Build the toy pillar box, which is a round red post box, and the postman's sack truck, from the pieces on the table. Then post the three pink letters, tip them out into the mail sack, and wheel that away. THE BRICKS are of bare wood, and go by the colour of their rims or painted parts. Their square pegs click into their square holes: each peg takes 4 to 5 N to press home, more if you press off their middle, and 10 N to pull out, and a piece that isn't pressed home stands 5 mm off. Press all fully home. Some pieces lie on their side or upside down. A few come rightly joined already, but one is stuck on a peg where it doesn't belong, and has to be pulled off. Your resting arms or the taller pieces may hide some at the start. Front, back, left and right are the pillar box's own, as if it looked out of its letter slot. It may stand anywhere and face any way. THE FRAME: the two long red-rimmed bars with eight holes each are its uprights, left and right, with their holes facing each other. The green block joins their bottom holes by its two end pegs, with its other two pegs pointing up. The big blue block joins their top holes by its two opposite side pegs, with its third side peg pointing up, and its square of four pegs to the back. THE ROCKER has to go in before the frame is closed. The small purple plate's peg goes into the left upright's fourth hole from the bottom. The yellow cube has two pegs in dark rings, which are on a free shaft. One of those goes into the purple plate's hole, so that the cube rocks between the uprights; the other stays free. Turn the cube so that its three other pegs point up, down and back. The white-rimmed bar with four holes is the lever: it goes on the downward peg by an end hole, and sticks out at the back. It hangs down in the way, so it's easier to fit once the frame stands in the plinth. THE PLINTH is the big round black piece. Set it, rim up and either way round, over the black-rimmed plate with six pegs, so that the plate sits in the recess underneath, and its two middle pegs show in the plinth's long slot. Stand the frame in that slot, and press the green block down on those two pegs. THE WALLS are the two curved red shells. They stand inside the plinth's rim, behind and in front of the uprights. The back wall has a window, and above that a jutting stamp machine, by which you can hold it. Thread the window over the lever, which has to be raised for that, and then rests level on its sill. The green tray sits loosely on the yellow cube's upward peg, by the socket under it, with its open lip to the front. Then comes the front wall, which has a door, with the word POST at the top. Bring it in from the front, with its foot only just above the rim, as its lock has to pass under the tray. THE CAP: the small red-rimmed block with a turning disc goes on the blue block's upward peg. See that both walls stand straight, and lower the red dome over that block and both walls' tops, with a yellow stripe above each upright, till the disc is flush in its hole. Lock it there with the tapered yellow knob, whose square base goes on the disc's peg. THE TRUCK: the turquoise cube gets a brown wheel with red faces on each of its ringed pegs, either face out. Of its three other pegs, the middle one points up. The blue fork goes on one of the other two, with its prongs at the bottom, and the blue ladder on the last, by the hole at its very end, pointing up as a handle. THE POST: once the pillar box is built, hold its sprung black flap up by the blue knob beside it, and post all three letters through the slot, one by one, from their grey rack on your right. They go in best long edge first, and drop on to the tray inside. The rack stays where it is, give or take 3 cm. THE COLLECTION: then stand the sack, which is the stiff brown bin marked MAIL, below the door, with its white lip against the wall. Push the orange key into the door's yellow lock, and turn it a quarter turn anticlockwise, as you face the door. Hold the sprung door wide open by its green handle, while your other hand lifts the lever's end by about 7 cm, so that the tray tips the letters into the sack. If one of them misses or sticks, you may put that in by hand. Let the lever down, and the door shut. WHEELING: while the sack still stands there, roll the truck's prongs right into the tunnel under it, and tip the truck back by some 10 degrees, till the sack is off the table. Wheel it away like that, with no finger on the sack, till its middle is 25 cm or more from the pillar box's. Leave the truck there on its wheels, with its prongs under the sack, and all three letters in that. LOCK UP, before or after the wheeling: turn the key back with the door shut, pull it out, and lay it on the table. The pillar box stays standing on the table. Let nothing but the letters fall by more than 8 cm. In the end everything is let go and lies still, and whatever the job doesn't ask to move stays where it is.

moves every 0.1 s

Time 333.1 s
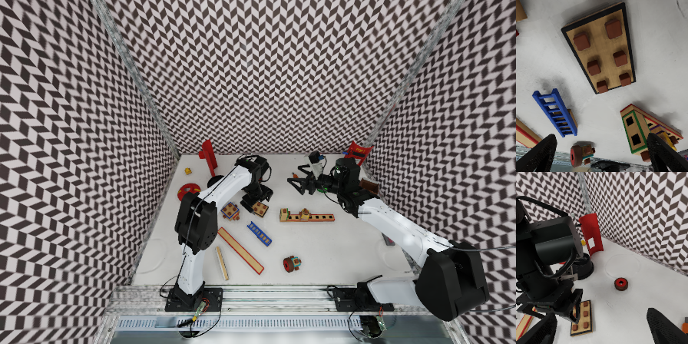C551 R532638357421528554559513580084 L501679341524596489573489568084

R500487495504499501500 L509458461513539499500
R500487495504499502500 L506459460513540499500
R501487496504499502500 L504461460512541499500
R501487496504499501500 L501464460512541499495
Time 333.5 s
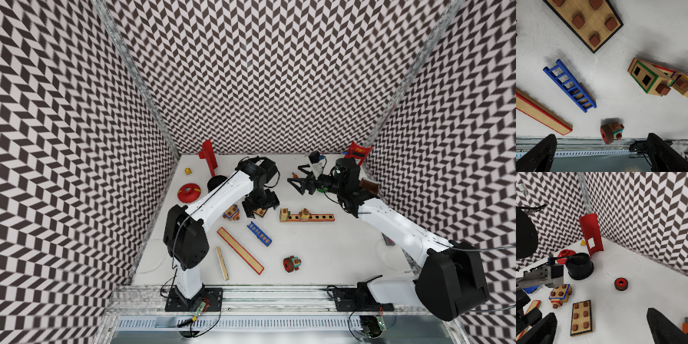C551 R532638357421528554559513580084 L504666328522597492592482535084

R500487495504499501500 L499467460513541499495
R500487495504499501500 L504481464513541499500
R500487495504499502500 L511493470513541499500
R501487496504499502500 L520509478513541498500
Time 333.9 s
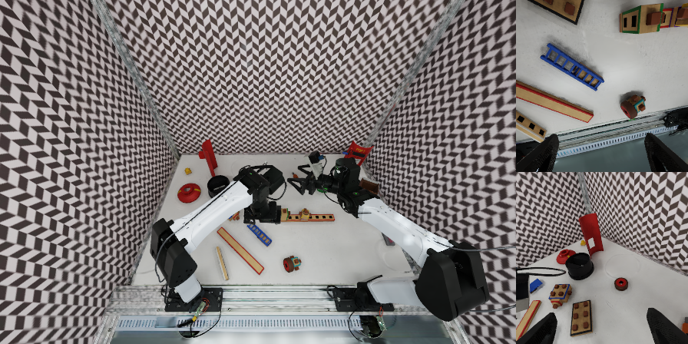C551 R532638357421528554559513580084 L506660313519598493598481489080

R501487496504499501500 L527520483514541498500
R500487495504499501500 L532524486515541495500
R500487495504499502500 L536522488516541493500
R500487495504499501500 L537521488517541491500
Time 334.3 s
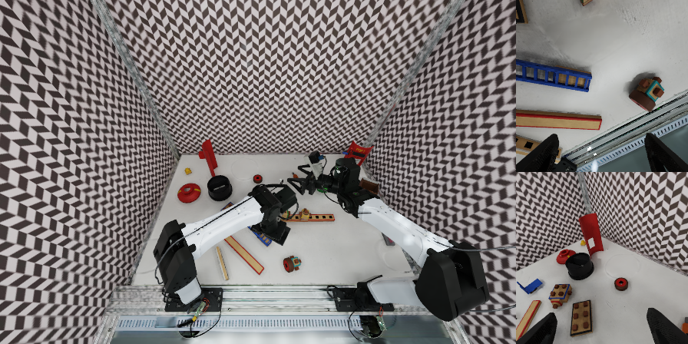C551 R532638357421528554559513580084 L512670304514599493585484450080

R501487496504499501500 L537520487517540490500
R501487496504499501500 L534517487516537491500
R501487496504499502500 L532512488515534490500
R500487495504499502500 L529508491514529490500
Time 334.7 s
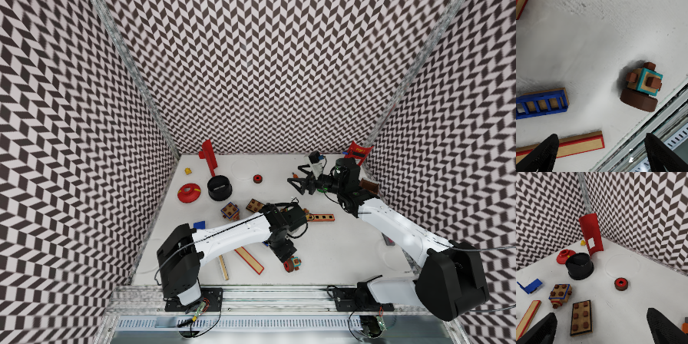C551 R532638357421528554559513580084 L518679296515599497561489422080

R500487495504499501500 L526507491512526490500
R500487495504499501500 L523503491511522491500
R500487496504499501500 L522500490510519491500
R501487496504499502500 L520498488508515491500
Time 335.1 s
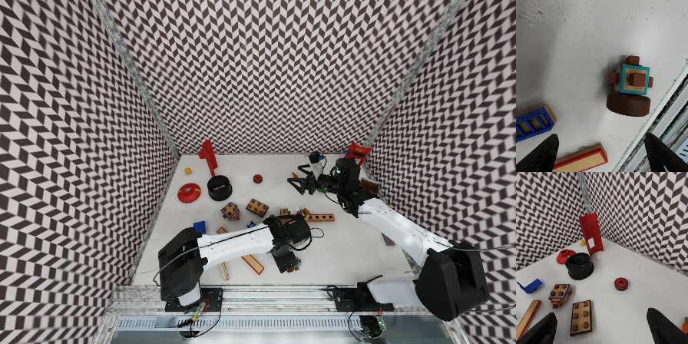C551 R532638357421528554559513580084 L521684291516599500544493410080

R501487496504499502500 L518497486507513492500
R500487496504499501500 L516495486506509492500
R500487495504499501500 L514493487505506492500
R500487495504499501500 L514494492504503492500
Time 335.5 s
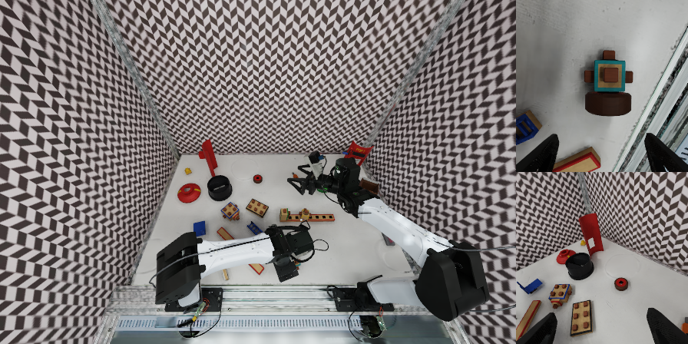C551 R532638357421528554559513580084 L522686286517598501535495406080

R501487496504499502500 L514496496503501493500
R501487496504499502500 L515499500503500493500
R500487496504499501500 L514501501502500494500
R500487495504499501500 L514502502502501494500
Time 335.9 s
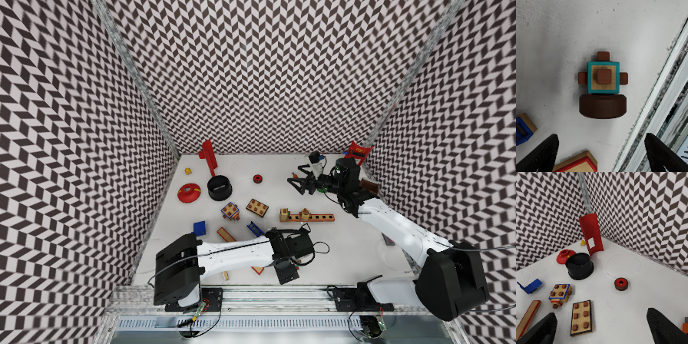C551 R532638357421528554559513580084 L523687285519598502535496406080

R500487495504499502500 L514502502502501494500
R501487496504499502500 L513503502502501495500
R501487496504499501500 L513503502501501495500
R500487495504499501500 L512502502501501496500
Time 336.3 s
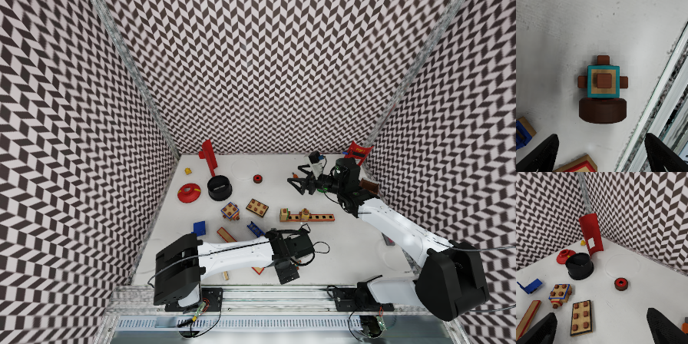C551 R532638357421528554559513580084 L524687285520598503535496406080

R500487495504499502500 L511502501501501496500
R500487495504499502500 L510502501501501497500
R501487496504499501500 L510502501501501497500
R500487496504499501500 L510502501501501497500
R500487495504499501500 L511502501501501497500
R500487495504499502500 L510502501501501497500
R501487496504499502500 L510501501501501497500
R501487496504499501500 L511501501501501497500
R500487495504499501500 L510501501501501497500
R500487495504499502500 L510501501501501497500
R500487495504499502500 L510501501501501497500
R501487496504499501500 L511501501501501496500
R500487496504499501500 L511501501501501497500
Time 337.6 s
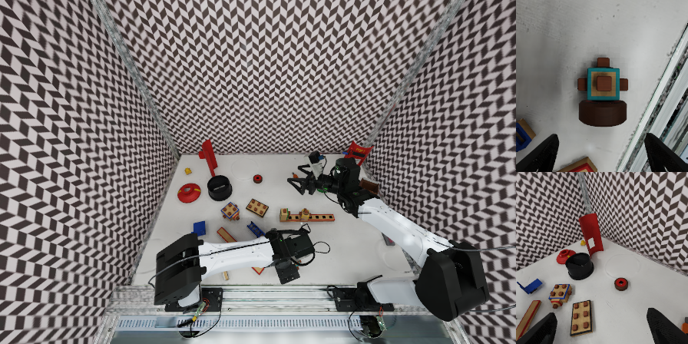C551 R532638357421528554559513580084 L524688285521598503535496406080

R500487495504499502500 L509501501501501497500
R500487495504499502500 L508501500
R501487496504499501500 L508500501501501497500
R500487496504499501500 L508500500
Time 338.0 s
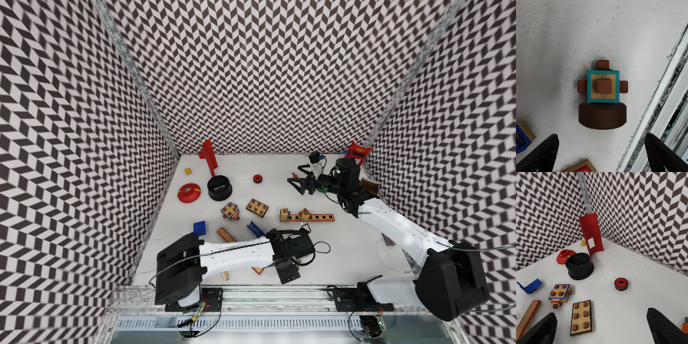C551 R532638357421528554559513580084 L525688285521598503535495406080

R500487495504499502500 L507500500
R500487495504499502500 L507500500
R501487496504499501500 L507500500
R500487496504499501500 L507500500
R500487495504499501500 L507500500
R500487495504499502500 L507500500
R501487496504499502500 L506500501
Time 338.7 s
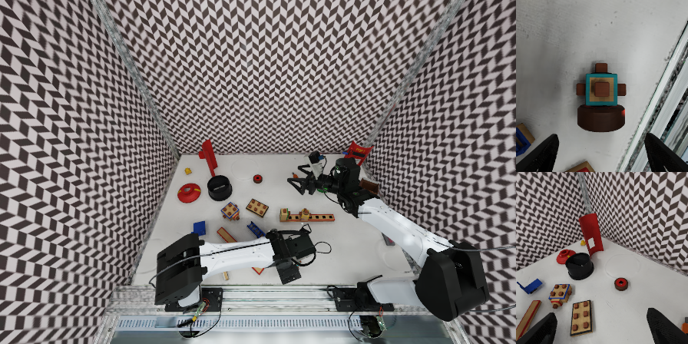C551 R532638357421528554559513580084 L526688285523597504534495406080

R501487496504499501500 L504500501
R500487495504499501500 L502500501
R500487495504499502500
R500487495504499502500
R501487496504499501500 L500502500
R500487496504499501500 L499504501499500501500
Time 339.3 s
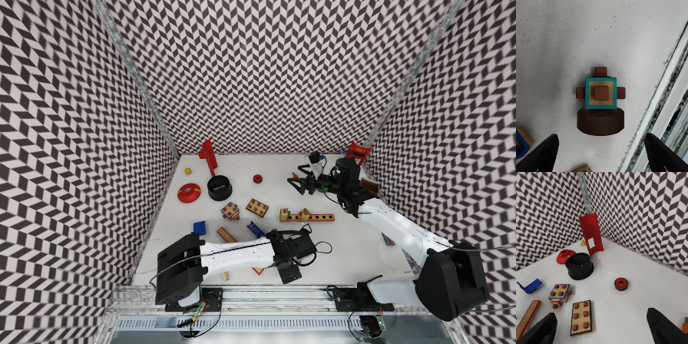C551 R532638357421528554559513580084 L526688285524597504534495406080

R500487495504499501500 L500508501
R500487495504499501500 L502511502498500500500
R501487496504499501500 L504513502
R501487496504499502500 L504513502
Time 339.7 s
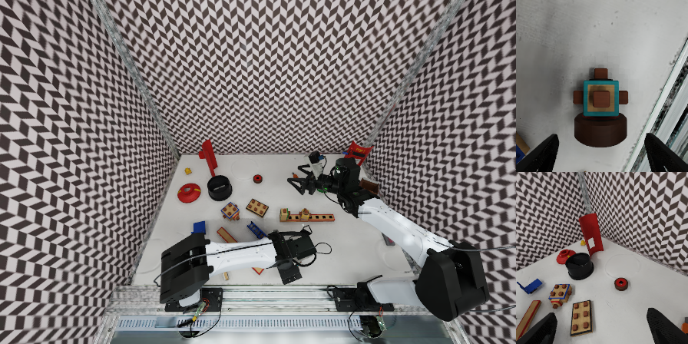C551 R532638357421528554559513580084 L527691285523597503534495406080

R501487496504499502500 L504510501
R500487496504499501500 L504508501
R500487495504499501500 L504508501
R500487495504499501500 L503506500
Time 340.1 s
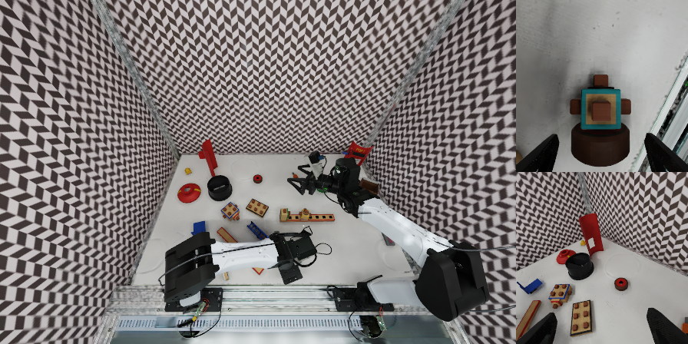C551 R532638357421528554559513580084 L528694286523597504534495406080

R501487496504499501500 L502506500
R501487496504499501500 L501506500
R501487496504499501500 L501506500
R500487495504499502500 L500506500
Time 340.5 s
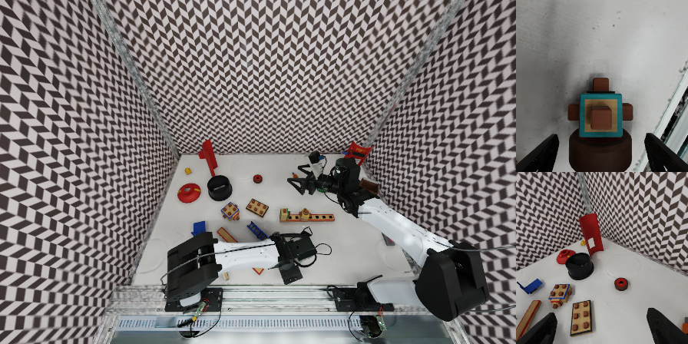C551 R532637357421528554559513580084 L528695286523597504534495406080

R500487495503499502500 L501504500
R500489496503499501500 L500502500
R500491497503499501500
R500492497
R500492497
R500492497
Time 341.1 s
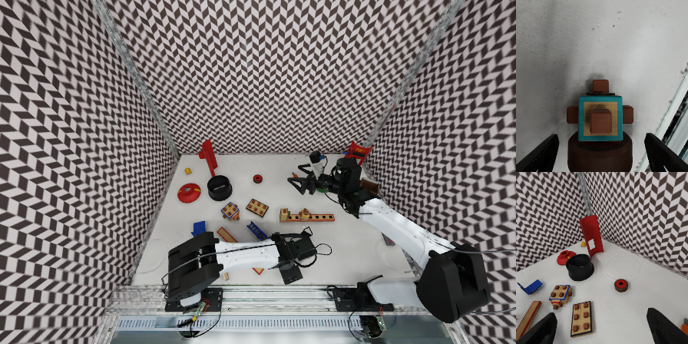C551 R532636357421527554559512580084 L529696286523597504534495406080

R500492497
R500492497
R499494498
R499497499
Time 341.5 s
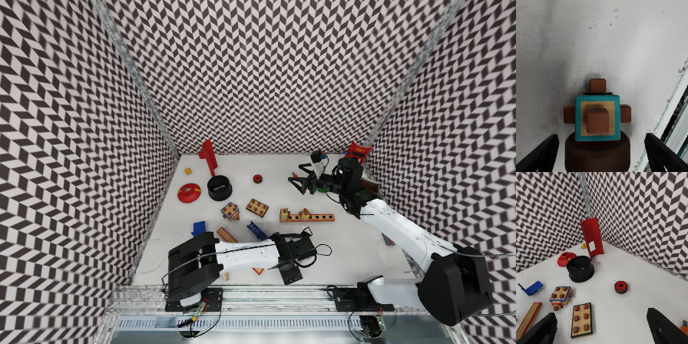C551 R533635357420526555559511580084 L529696285524597503534494406080

hold
hold
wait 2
L500501501500500500460
L500501501500500500460
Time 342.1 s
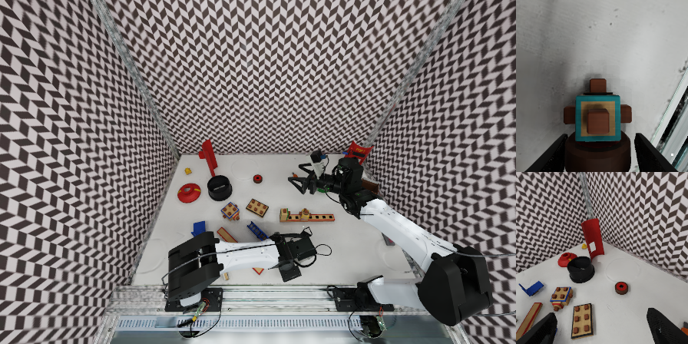C551 R532634356420525555558511580084 L529696285524597502533494406056

L500500501500500500460
L500500500500500500460
L500500500500500500460
L500500500500500500460
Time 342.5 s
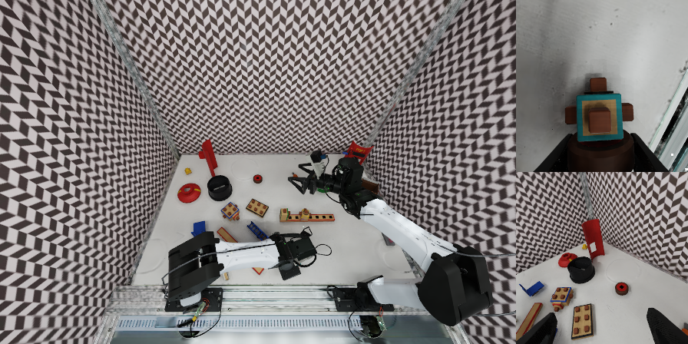C551 R532634356420525554558511581084 L529696285524597502533494406052

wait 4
L500497500
R500500500 L500493500
L500489500
L500485499
L499479500
L500473502
R497502504499501500500 L497471507500497497490
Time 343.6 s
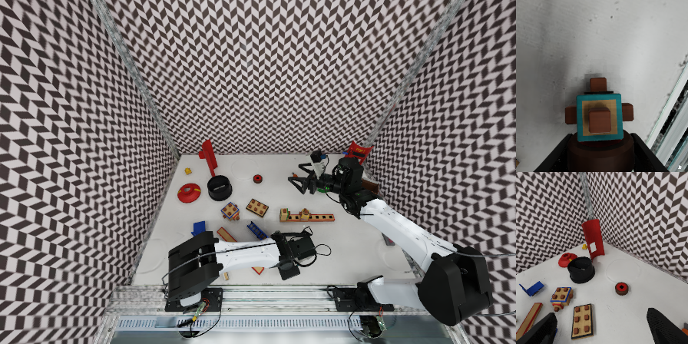C551 R532634356420525554558511581084 L527695285521598501533494406052

R494505508498502499500 L493470511500494495490
R491510515497505499500 L486469516500492494490
R489515521495507498500 L481470517500490494490
R484524527493510497500 L472473518499488494490
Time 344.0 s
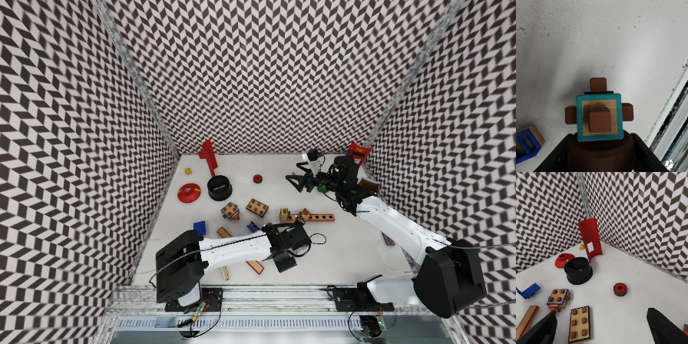C551 R531635359421526556560511580084 L524689290524597503540493408052

R482527533493512497500 L467474518498486495490
R476538541491516495500 L462471523499483493490
R472546547491520494500 L460468527500481492490
R469554548491523493494 L457463535504479491490
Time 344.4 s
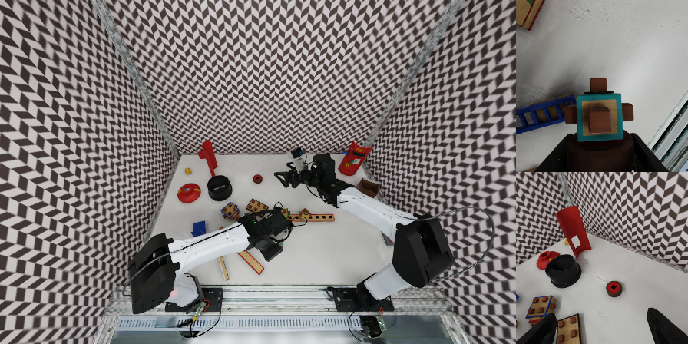C551 R520648371430536562570514570083 L510681300529595508557489418052

R470558545492525493494 L456458542508478491490
R474558538494525493500 L456458542510479492490
R477555534496525493500 L455459539511480493490
R481550526498523493500 L457464531511482495490
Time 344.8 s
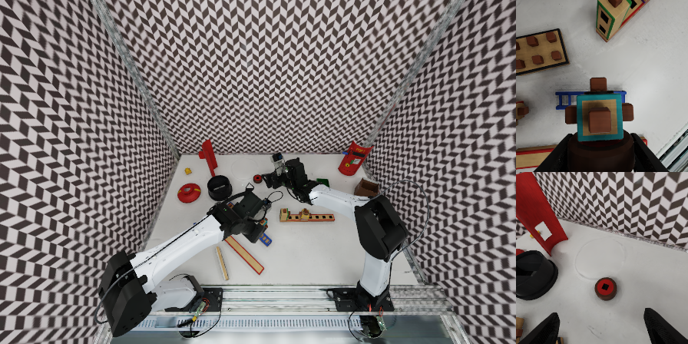C551 R509667381447547570583512555079 L496670314534591524574490434052

R483545522499522494500 L460466525511484496490
R487539515500519494500 L464470519510487497490
R489536512501517495500 L467473516509488498490
R492532509501515496500 L471476513508490499490
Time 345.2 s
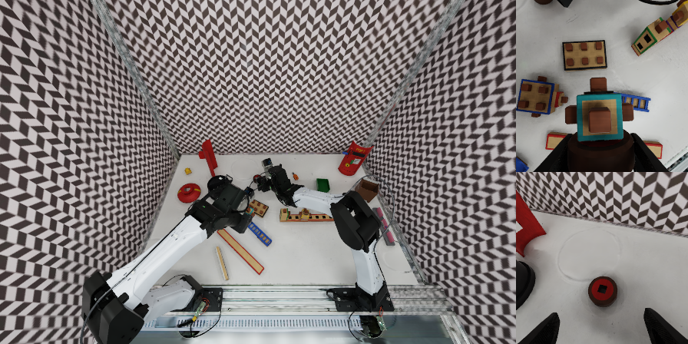C551 R503679385460551576590506542079 L484663321532588536584492446052

R493531507501514496500 L474477510508491499490
R495528505501512496500 L477477508508493499490
R495526503501511497500 L479476507509493498490
R496523502501509497500 L482478506508494499490
